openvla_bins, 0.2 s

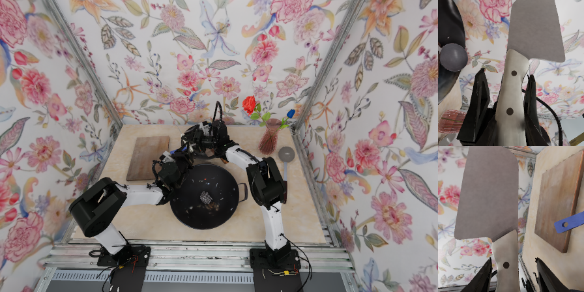R -154 -24 870, -96 -4 26, 19 54 82, 53. L -139 2 836, 22 -80 56, -26 -60 -76, 28. Camera 875, 1 -64 -77

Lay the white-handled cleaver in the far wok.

128 128 127 128 128 128 28 128 129 129 127 129 130 0
